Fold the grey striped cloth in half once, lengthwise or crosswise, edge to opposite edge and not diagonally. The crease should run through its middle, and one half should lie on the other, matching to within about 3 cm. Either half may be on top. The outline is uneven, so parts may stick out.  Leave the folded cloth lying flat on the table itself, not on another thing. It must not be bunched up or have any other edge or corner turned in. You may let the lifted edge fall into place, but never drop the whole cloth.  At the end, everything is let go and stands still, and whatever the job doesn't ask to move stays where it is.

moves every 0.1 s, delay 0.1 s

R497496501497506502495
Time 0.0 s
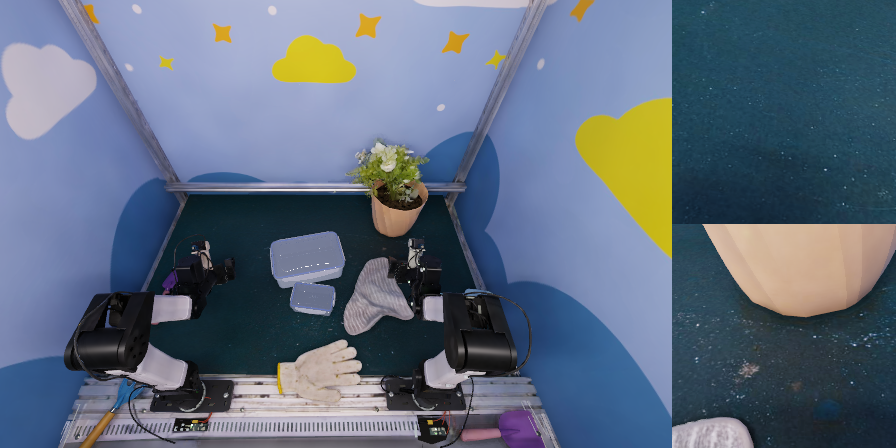C551 R559700376491546588599509506093 L403705374497553585598487512094

R494491502494512504495
R490484504489521507490
R490475508487528508492
R493477506482536510487
R496487500477542511490
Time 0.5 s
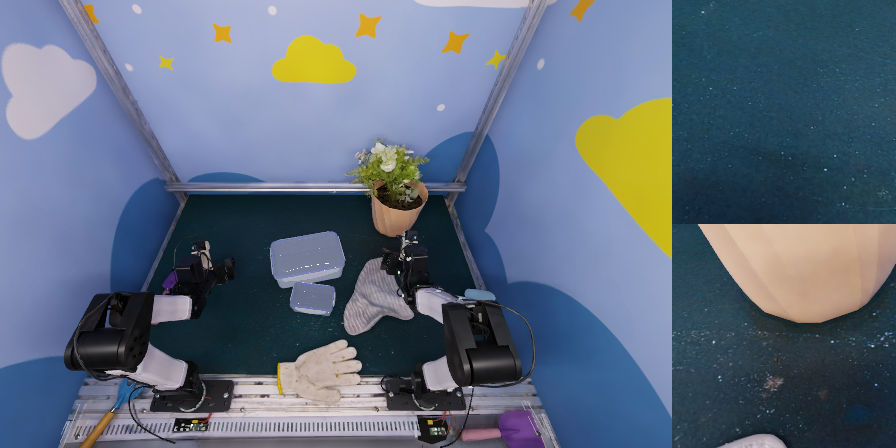C551 R553694379500553585599514491080 L403705374497553585598487512094

R499498493473546512486
R500508489471547511491
R502516484469547510486
R501517481469547509490
R500516479470545508487
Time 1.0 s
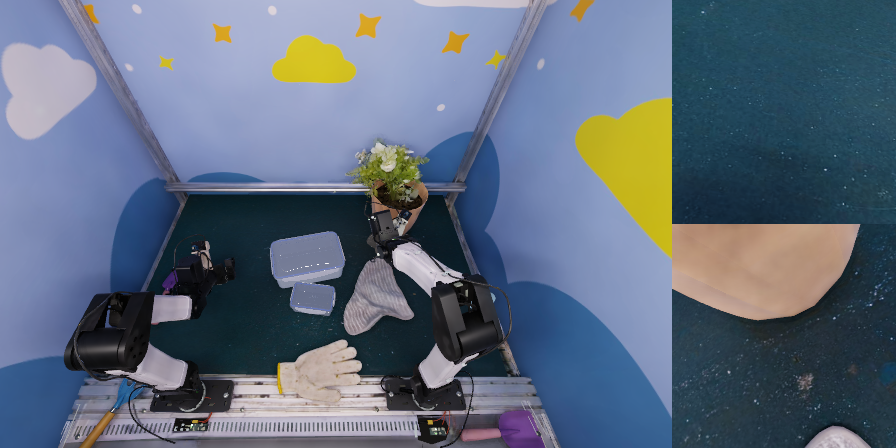C551 R544688386523575563580523444058 L403705374497553585598487512094

R499515477472544507492
R500515474474539506490
R499514473475535505493
R499512473478528504493
R499510474481523503500
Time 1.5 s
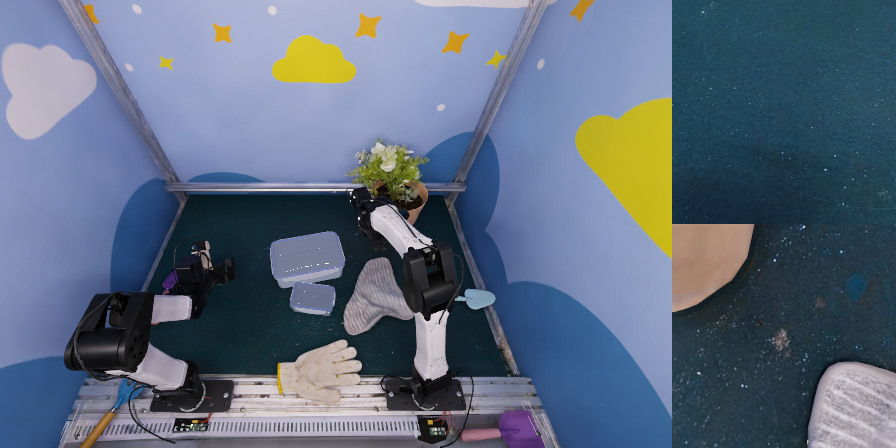C551 R540692388532590529543513411042 L403705374497553585598487512094

R501508475484517501500
R502505478487512500500
R503503482490508499500
R504502484492505499500
R504501486493503498500
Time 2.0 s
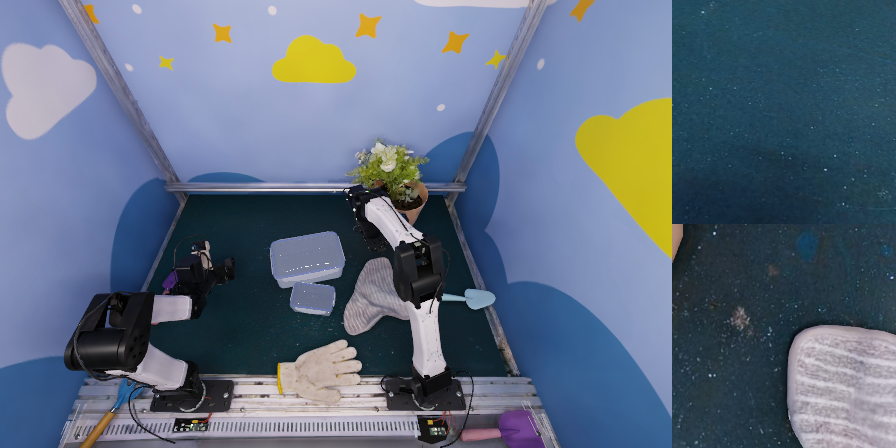C551 R538694385531594513527504404039 L403705374497553585598487512094

R504501488494502498500
R504501489495502498500
R504501490495502498500
R504501490495501498500
R504501490495501498500
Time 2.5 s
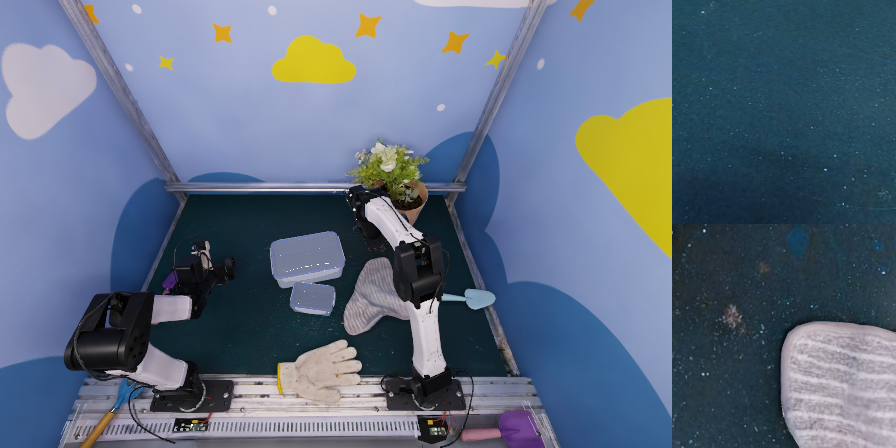C551 R538694384531594512526504404039 L403705374497553585598487512094

R503501490495501497500
R503501490495501497500
R504501490495501497500
R505501490495501497500
R505501490495501497500
R505501490495501497500
R505519495495501497500
R504537501495501497500
R504556502495501498500
R503568503496500498500
R503557502497500498500
R502542504
R501528505
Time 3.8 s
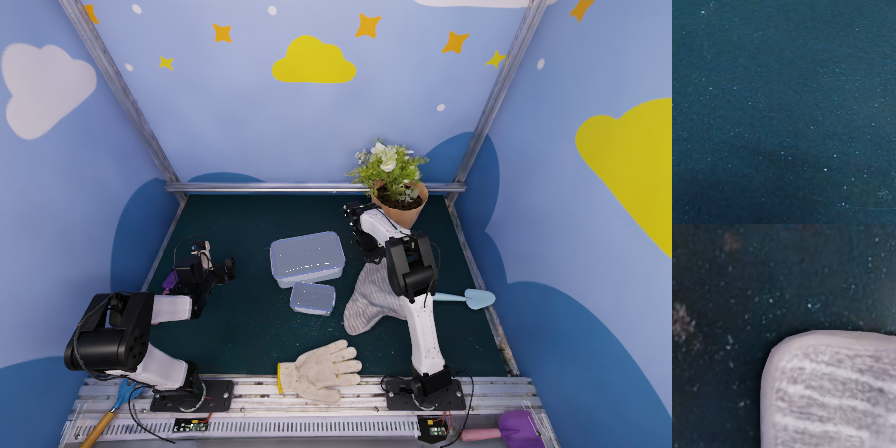C551 R538714384533594507526498403039 L403705374497553585598487512094

R503522502
R503517500500501499460
R504515498499501499460
R504514497498500499483
R505513493496500499492
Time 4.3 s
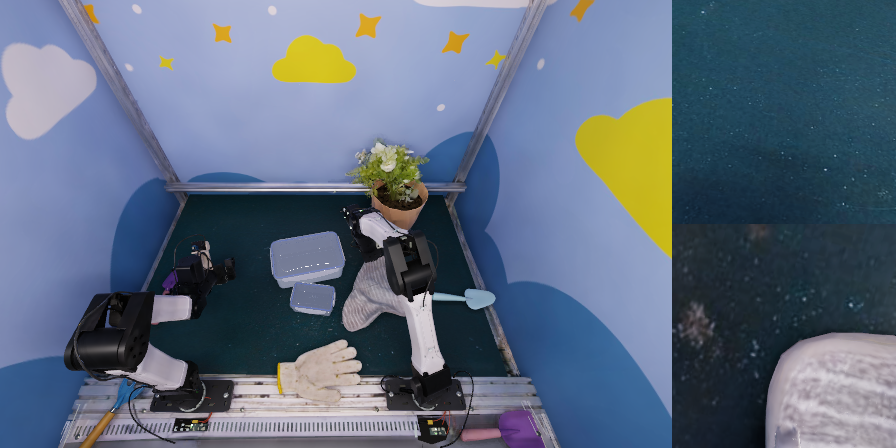C551 R538717387532594511526503403008 L403705374497553585598487512094

R505513493496500498492
R505513493496501498492
R506493490496501499492
R506474486496500499492
R509457476496500498492
R511441467496500499492
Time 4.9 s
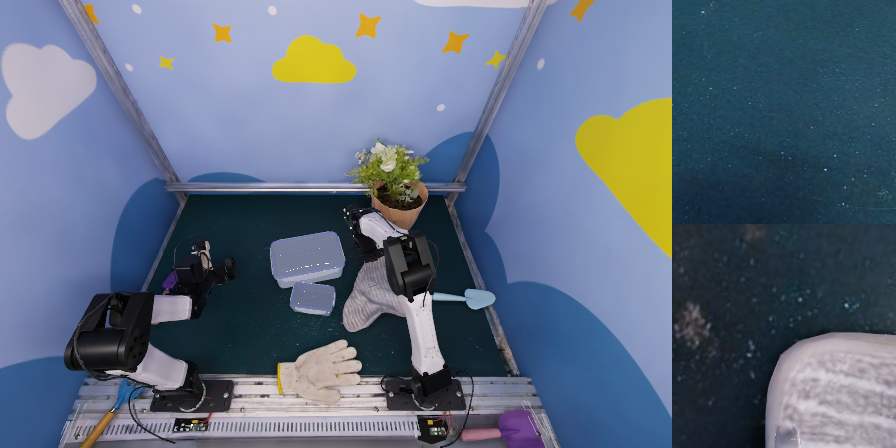C551 R538716386532594510526501403008 L403705374497553585598487512094

R513430460
R515430451
R516441446496500498492
R516452444495501498492
R513471457494501498492
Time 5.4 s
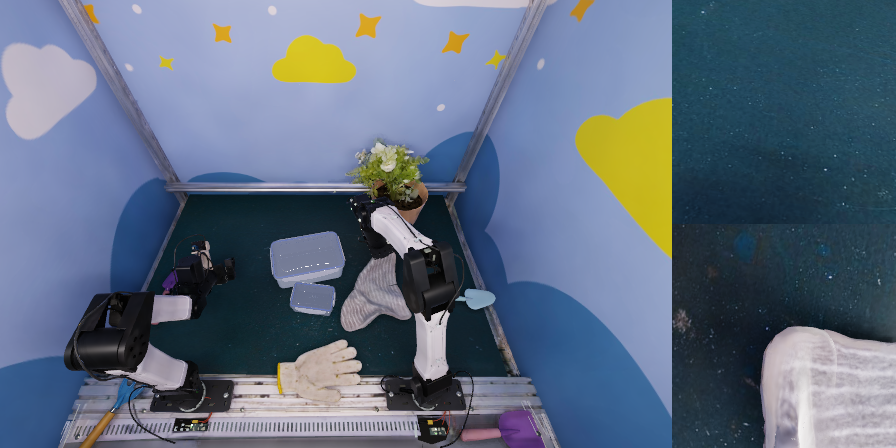C551 R542693374531594512526504403008 L403705374497553585598487512094

R508484471495501498492
R504494482495500498492
R503498486496500498492
R503498487496500498492
R503497488497500498492
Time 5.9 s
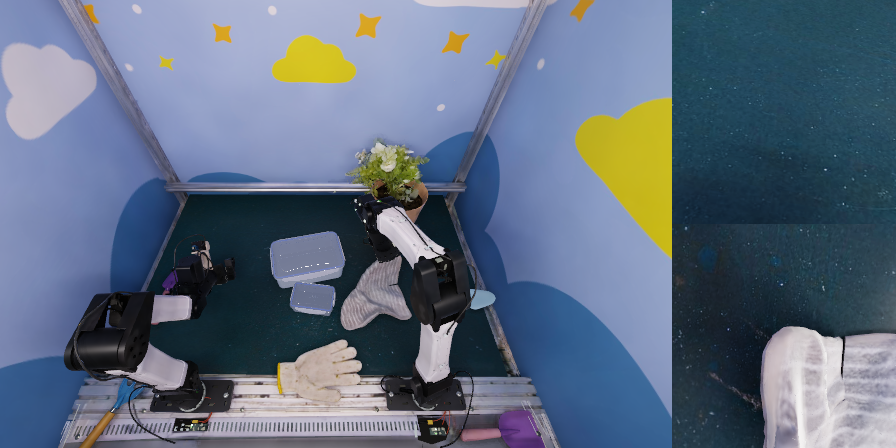C551 R544688368532594510525502403008 L403705374497553585598487512094

R502497489497500498492
R502497489497500498492
R503497489497500498492
R503497489497500498492
R503497489497500498492
R503497489497500498492
R503497489497500498492
R503497489497500498492
R503496490
R502495493
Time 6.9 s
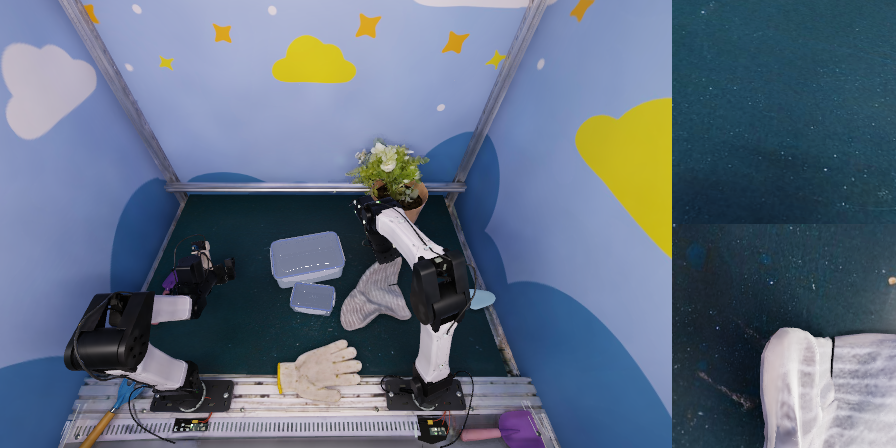C551 R544688366533594508525500403008 L403705374497553585598487512094

R502495497
R502495498
R502495499
R501495499
R501495499
R501495500
R501496500
R502496500
R501496500
R501496500
R501495500
R501496500
R501496500
R501496500
R502496500
R501496500
R501496500
R506489487505500501492
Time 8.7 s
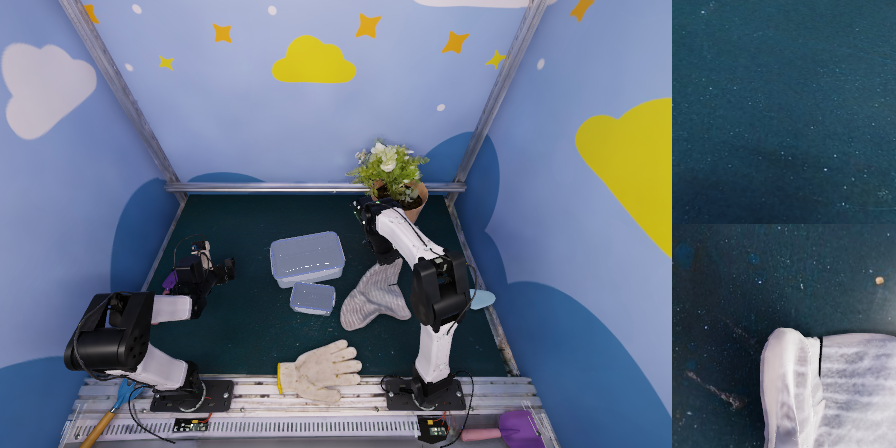C551 R544688365533594507525498403008 L403705374497553585598487512094

R510482474509500502492
R513486463514500504492
R513493463519500505492
R512512466520501505492
R510524472520501504492
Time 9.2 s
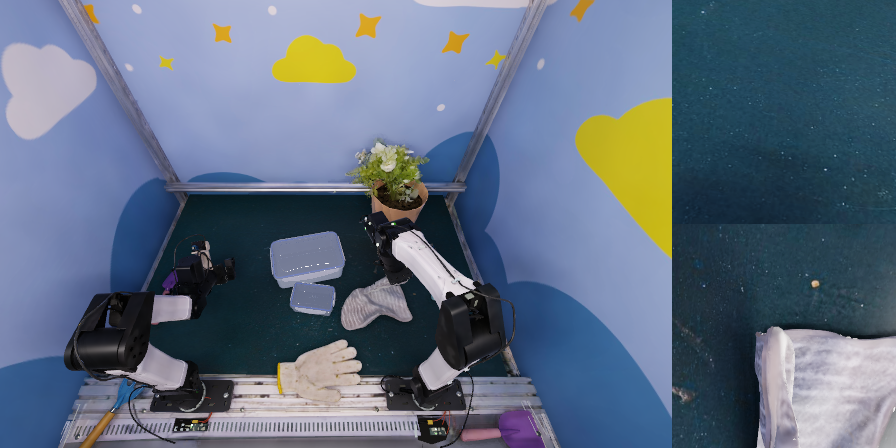C551 R549685348530594516525508404008 L403705374497553585598487512094

R509531479520501504492
R508532484521501504492
R506528491520501504492
R504524496518501503492
R501520502515501503492
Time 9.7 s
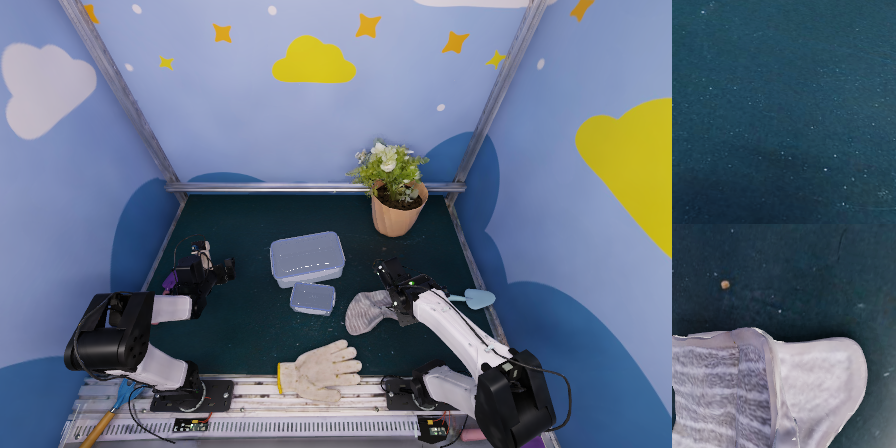C551 R555700331526591531525525406008 L403705374497553585598487512094

R499517505512501502492
R498507510510501502526
R497503509506501501526
R497501508503500501520
R497499509503500501500
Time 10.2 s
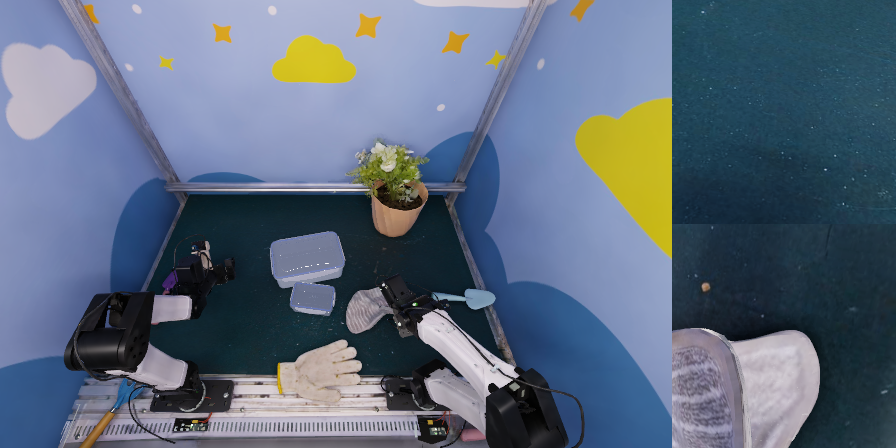C551 R555705329525588539524534409032 L403705374497553585598487512094

R498499508
R498499508
R499486504502500500512
R500472501502500500512
R505451504499500500519
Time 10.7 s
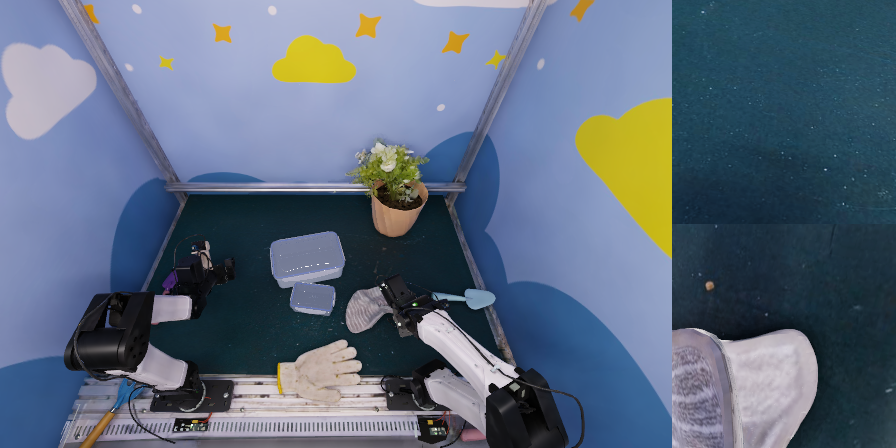C551 R555704329525588540524534409041 L403705374497553585598487512094

R511437507496500499513
R517435506491500497519
R519440501486498496513
R513465495486496496507
R506485493489495498500
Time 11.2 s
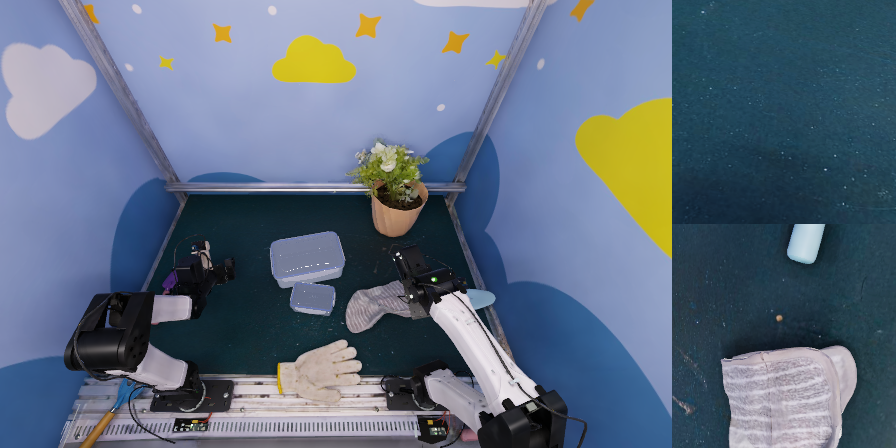C551 R560679334527589537520533408068 L403705374497553585598487512094

R501500492492495499500
R499501497495496500500
R498500502498497500500
R498499504
R498498505
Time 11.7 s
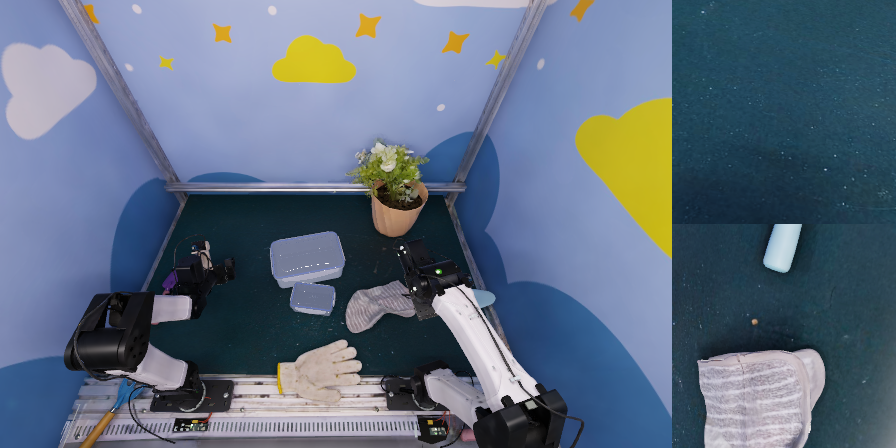C551 R561678330528591531523525406068 L403705374497553585598487512094

R498498506
R498498506
R498498506
R498498506
R498498506
R498498506
R498498506
R498497506
R498497505
R499497505
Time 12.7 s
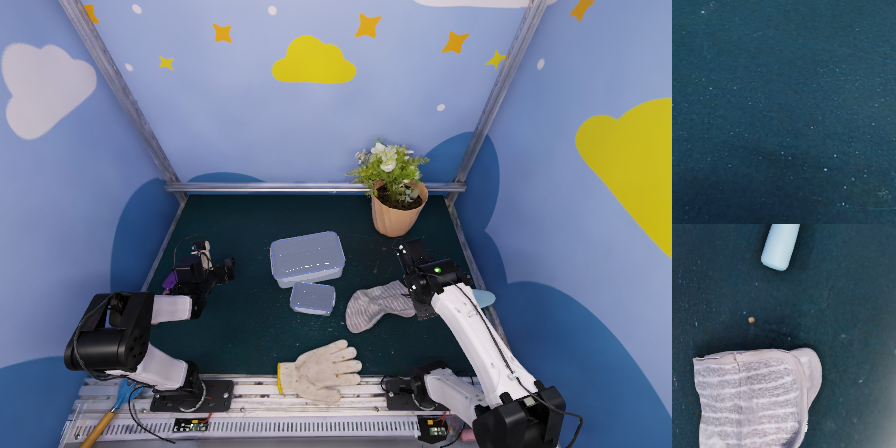C551 R561678331528591529524523406068 L403705374497553585598487512094

R499497505
R499497505
R499497505
R499497505
R499498504
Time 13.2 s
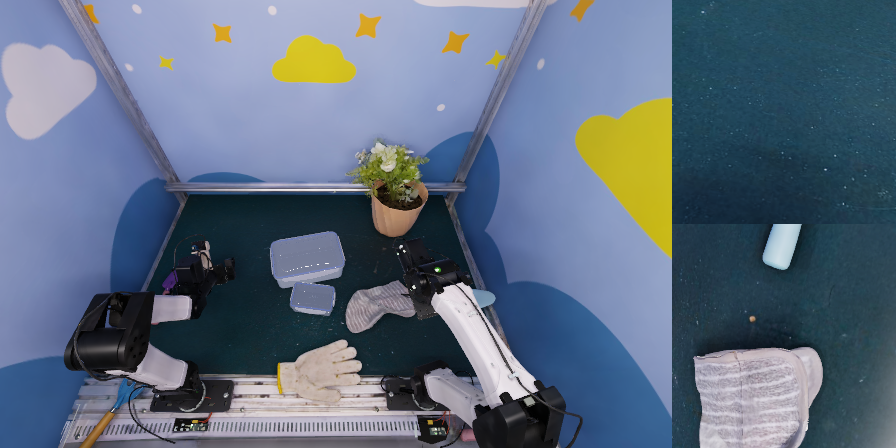C551 R561678331528591530525523406068 L403705374497553585598487512094

R499499502
R500499501
hold
hold
hold
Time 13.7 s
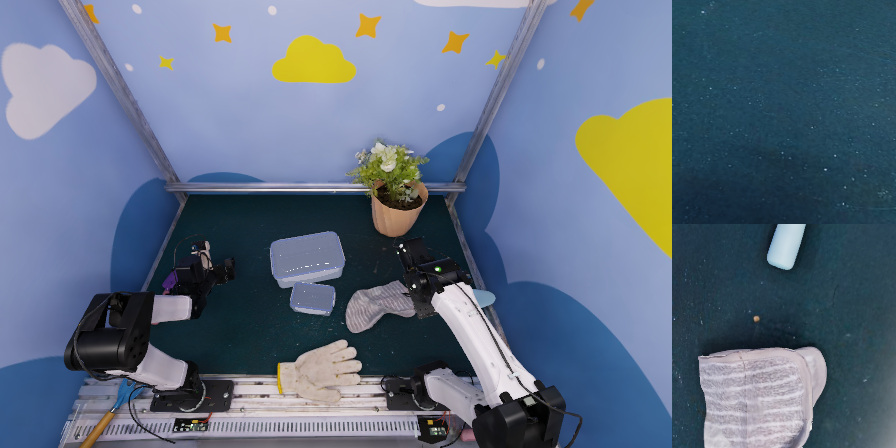C551 R561678331527591530525524406068 L403705374497553585598487512094

hold
hold
hold
hold
hold
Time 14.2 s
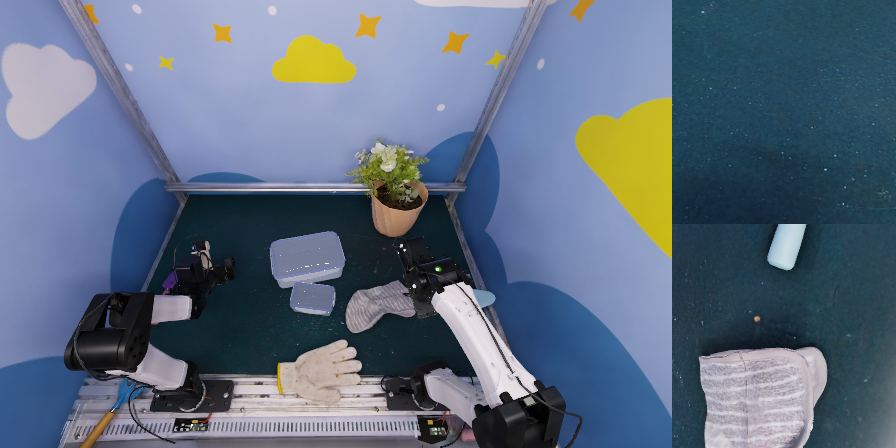C551 R561678331527591530525524406068 L403705374497553585598487512094

hold
hold
hold
hold
hold
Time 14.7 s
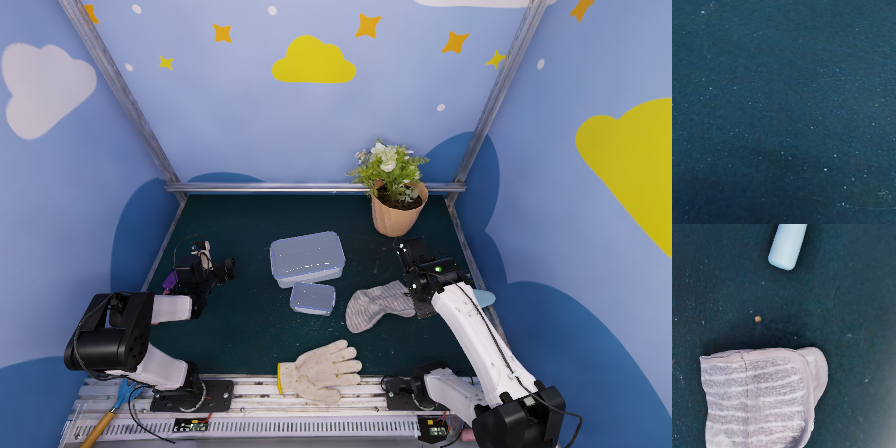C551 R561678331527591530525524406068 L403705374497553585598487512094

hold
hold
hold
hold
hold
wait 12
done
